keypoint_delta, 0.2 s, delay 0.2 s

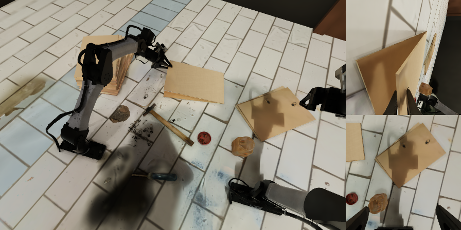R 456 415 253, 12 89 45, 96 0 -27, 92. L -8 663 656, 85 51 -14, 51 -86 -7, 11. Camera 721, 1 88 47, 100 -2 0

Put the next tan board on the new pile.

R500500500500500500500500500 L501522496485533511483521509
